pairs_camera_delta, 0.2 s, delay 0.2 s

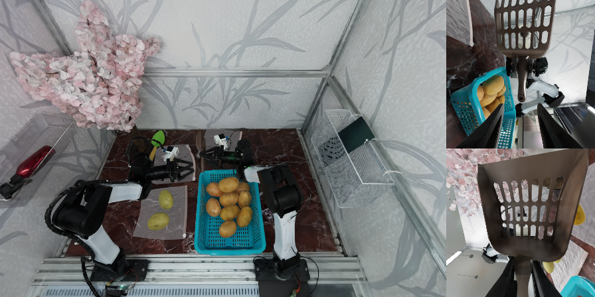R -87 31 863, -100 -8 3, -1 52 86, 23. L -136 80 834, 98 -14 16, 6 -53 -85, 50. Camera 894, 1 -63 -78

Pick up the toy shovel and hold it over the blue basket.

R: position x=+46 y=+25 z=-27 rotation rx=+4.7 ry=+10.0 rz=-3.2 grip=-11 | L: position x=-63 y=-2 z=-5 rotation rx=+3.8 ry=-5.3 rz=+3.5
